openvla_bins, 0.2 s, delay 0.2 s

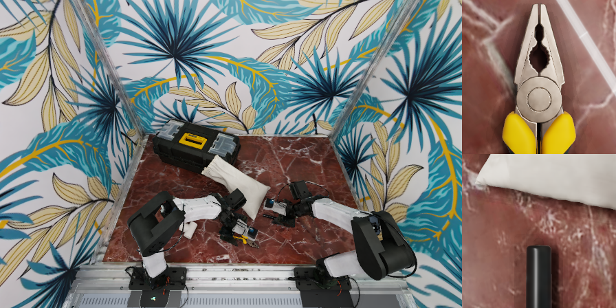R 196 280 876, -50 44 74, 25 -75 61, 46. L 38 342 823, 42 74 52, -50 67 -55, 74. Camera 868, 2 -63 -78

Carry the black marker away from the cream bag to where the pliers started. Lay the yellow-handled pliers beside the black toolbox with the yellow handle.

128 128 128 127 128 128 0 130 127 128 129 130 125 0
